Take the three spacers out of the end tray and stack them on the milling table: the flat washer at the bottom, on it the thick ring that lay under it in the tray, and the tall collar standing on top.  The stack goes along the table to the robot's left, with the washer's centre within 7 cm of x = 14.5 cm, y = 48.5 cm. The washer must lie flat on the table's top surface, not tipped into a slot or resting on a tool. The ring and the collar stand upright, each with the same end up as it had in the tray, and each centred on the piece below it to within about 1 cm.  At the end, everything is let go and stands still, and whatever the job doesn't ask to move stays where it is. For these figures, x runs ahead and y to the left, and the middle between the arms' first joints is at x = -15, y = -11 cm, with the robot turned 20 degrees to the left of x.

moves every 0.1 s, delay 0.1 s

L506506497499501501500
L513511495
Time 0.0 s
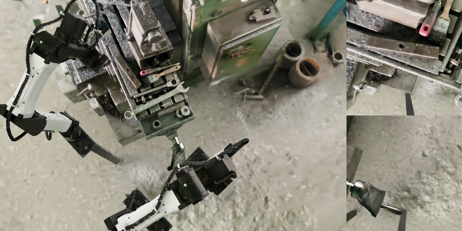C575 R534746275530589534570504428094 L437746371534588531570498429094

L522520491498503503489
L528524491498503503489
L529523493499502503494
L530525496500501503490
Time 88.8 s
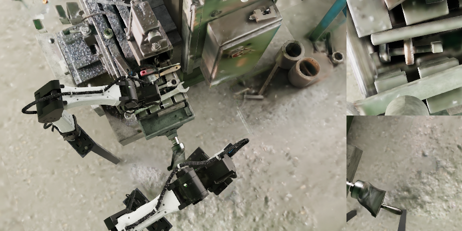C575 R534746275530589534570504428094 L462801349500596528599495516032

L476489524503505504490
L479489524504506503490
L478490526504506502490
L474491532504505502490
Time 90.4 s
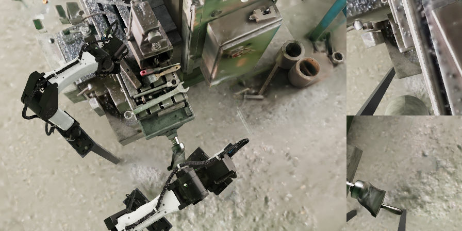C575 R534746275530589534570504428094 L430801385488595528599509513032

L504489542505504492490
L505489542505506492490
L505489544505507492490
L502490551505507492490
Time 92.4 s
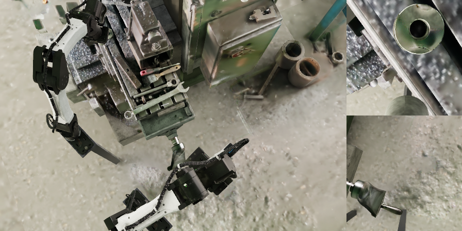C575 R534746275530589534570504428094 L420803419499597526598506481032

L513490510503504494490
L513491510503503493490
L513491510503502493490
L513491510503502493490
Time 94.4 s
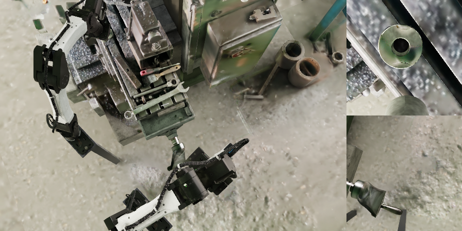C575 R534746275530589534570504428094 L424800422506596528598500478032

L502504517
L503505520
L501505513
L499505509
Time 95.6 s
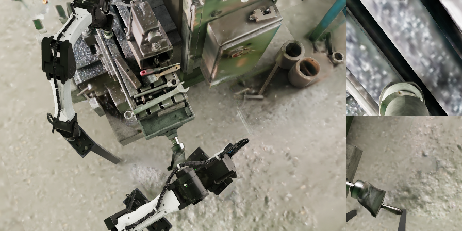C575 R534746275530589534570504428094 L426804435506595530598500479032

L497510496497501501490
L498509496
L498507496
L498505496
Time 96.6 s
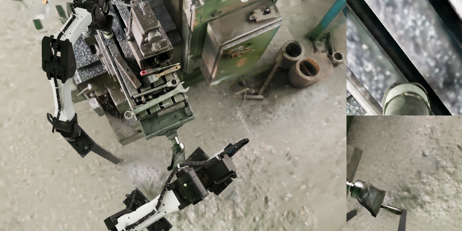C575 R534746275530589534570504428094 L425806435506595529598501478032

L500504496
L500504496
L500504496
L500503497
L500502498
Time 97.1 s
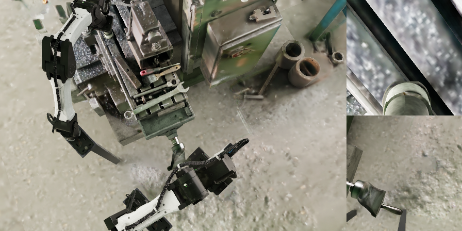C575 R534746275530589534570504428094 L425806434506596528598501478032

L500501498
L500501498
L500501498
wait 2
L500500499500500500527
L500500499500500500527
L500500499500500500518
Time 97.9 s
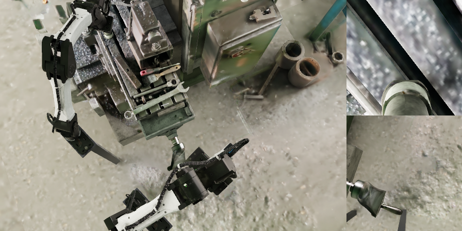C575 R534746275530589534570504428094 L425807434506596528598501478057

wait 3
L501490501502500499500
L501481502505500499500
L501468503507500498500
L500456503509500498500
L500448502509500498500
L499445500508500498500
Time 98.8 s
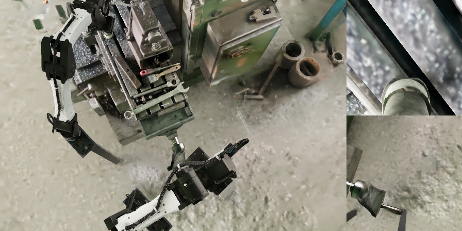C575 R534746275530589534570504428094 L425802433506595530598500478058

L497452495506500499500
L495459490505500499500
L493466485505500499500
L491472483504500499500
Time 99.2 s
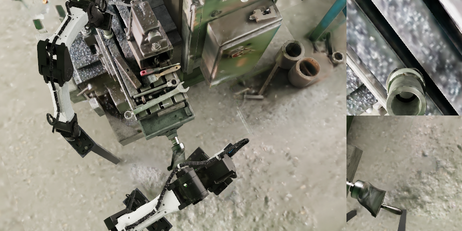C575 R534746275530589534570504428094 L424795430507594533598500478058

L491479484503500499500
L492482488503500499500
L494483491503500499500
L495482493504500499500
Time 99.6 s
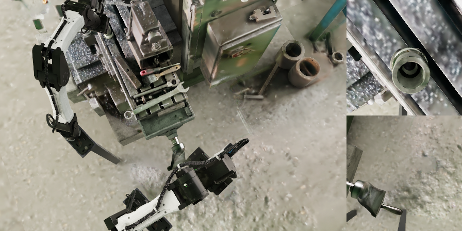C575 R534746275530589534570504428094 L422795426507595531598500478058

L495481494505500499500
L495481493505500499500
L495480495506500499500
L497480499506500499500
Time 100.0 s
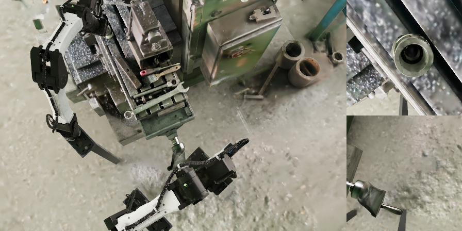C575 R534746275530589534570504428094 L421794423507595530598500478058

L498481502506500499500
L499482504506500499500
L499482504506500499500
L499482504506499499500
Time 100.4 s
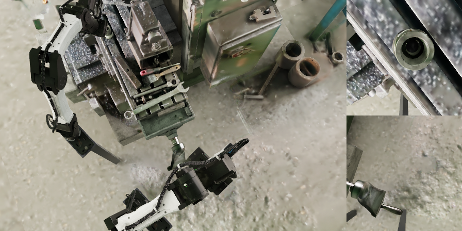C575 R534746275530589534570504428094 L421794422507595530597500478058

L499484504506499499500
L499488504505499499500
L499495503
L499501502
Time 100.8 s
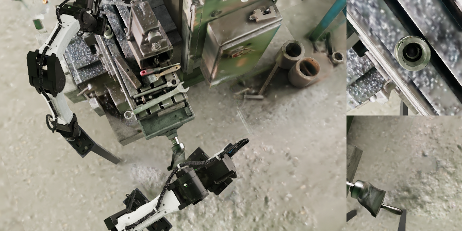C575 R534746275530589534570504428094 L420789423508593536598500478058

L500503501
L500503501
L500502500
L500502500
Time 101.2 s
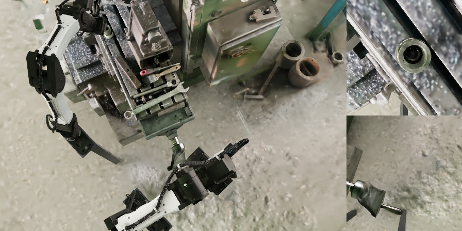C575 R534746275530589534570504428094 L421789424508593536598500478058

L500503500
L500502500
L500502500
L500502500
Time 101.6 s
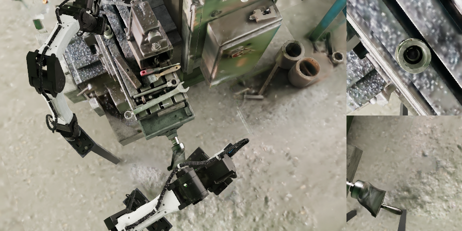C575 R534746275530589534570504428094 L421789424508593536598500478058

L500502500
L500502500
L500502500
L500502500
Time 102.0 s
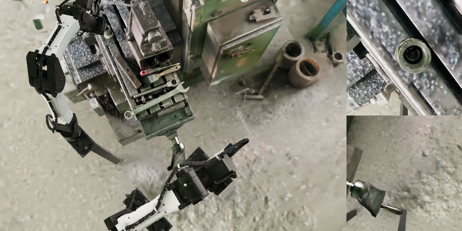C575 R534746275530589534570504428094 L421789424508593536598500478058

L500502500
L500502500
hold
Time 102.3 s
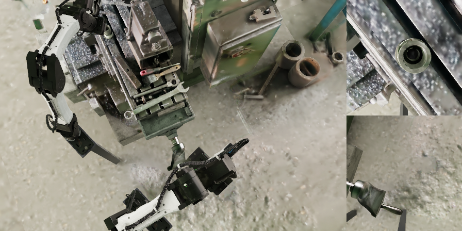C575 R534746275530589534570504428094 L421789424508593536598500478058

done
